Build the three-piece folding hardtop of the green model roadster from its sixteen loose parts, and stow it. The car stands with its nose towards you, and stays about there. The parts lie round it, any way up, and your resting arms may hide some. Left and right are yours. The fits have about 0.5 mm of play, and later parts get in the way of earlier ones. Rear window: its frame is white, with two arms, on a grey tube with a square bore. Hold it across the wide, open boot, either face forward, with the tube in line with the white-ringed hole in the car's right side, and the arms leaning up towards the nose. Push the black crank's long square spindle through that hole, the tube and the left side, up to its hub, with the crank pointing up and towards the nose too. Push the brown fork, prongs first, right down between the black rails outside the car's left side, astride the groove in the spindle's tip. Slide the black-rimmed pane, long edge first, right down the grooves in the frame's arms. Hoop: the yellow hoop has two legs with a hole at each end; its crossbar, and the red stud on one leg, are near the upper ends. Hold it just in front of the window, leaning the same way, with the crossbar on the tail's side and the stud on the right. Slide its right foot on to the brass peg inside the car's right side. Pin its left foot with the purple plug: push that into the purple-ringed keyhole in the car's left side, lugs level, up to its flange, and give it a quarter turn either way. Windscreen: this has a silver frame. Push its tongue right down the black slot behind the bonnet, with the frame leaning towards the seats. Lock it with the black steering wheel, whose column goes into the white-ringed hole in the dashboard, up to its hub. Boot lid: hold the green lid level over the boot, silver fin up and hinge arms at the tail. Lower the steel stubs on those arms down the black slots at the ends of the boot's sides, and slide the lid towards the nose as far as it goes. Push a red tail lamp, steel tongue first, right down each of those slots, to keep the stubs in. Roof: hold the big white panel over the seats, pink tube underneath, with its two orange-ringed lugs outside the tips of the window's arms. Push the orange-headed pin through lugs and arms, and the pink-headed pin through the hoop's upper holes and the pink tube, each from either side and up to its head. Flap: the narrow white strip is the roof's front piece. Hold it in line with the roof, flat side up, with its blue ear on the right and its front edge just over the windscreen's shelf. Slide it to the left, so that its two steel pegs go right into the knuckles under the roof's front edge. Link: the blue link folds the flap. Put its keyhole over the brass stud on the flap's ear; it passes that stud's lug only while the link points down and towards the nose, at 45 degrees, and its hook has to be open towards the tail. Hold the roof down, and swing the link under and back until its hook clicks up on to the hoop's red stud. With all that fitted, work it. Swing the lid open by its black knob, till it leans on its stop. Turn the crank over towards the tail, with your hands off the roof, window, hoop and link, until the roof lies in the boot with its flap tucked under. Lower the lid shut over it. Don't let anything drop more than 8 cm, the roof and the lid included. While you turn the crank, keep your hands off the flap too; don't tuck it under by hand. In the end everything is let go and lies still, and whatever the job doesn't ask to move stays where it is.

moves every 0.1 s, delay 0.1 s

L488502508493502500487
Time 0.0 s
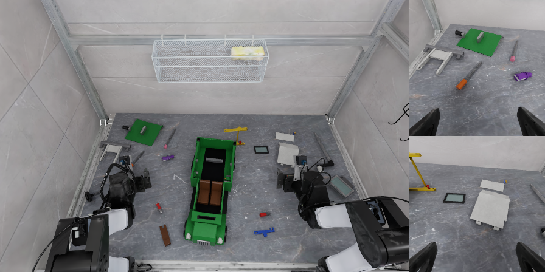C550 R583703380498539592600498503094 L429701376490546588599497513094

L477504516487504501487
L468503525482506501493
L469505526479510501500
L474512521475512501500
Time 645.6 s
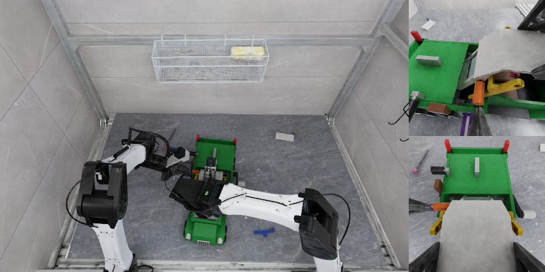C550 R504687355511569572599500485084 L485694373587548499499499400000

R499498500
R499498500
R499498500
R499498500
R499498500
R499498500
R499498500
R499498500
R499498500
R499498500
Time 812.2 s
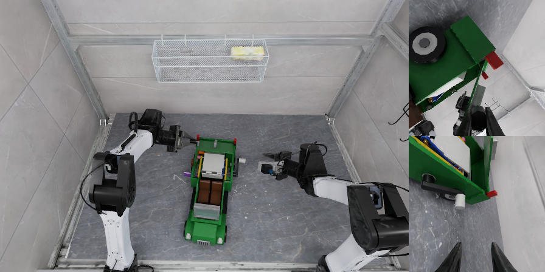C550 R556693388433541563511423563036 L489688401583551524511444582017

R502499495 L496513487
R503497497 L496512489
R503495498 L497508494
R503495498 L497505496504499500490
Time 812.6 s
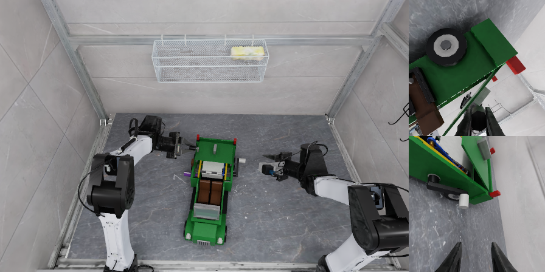C550 R556694387433542561511424564036 L488694396582553522511448585017

R502495498 L498501499505499500490
R503495499 L498498500506499500490
R503494499 L498498500506499500490
R503494499 L498498500506499500490
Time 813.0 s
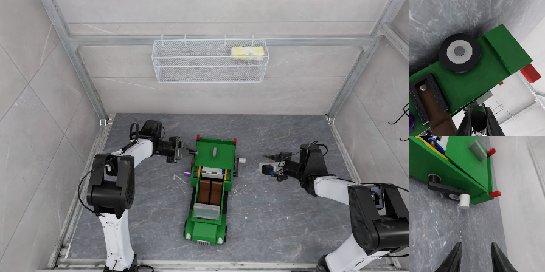C550 R556694387433542561511424564036 L488697394582553521511449585017

R502494499 L498498500506499500490
R503494499 L498498500505499500490
R503494499 L498498500504499500490
R503494499 L498498500
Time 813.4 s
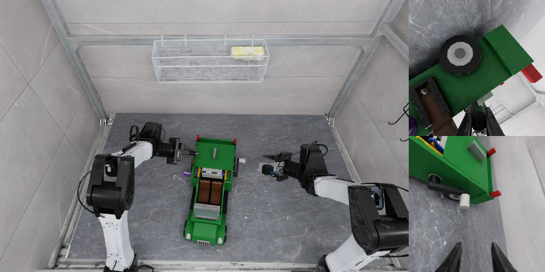C550 R556694387433542561511424564036 L488698394582552523511446584017

R502494499 L498498500
R503494499 L498498500
R503494499 L498498500
R503494499 L498498500
R502494499 L498498500
R503494499 L498498500
R503495500 L498498500
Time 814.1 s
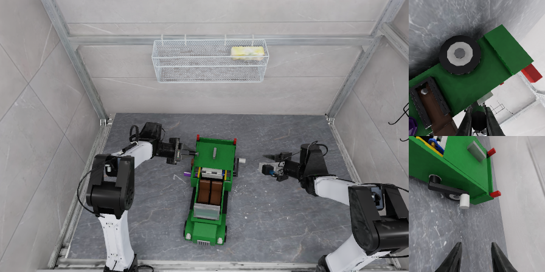C550 R556694387433542561511424564036 L488698394583552523511446584017

R503497500 L498498500
R503498500 L498498500
R503498500 L498498500
R503498500 L498498500
R503498500 L498498500
R503498500 L498498500
R503498500 L498498500
R503498500 L498498500
R503499501 L498498500
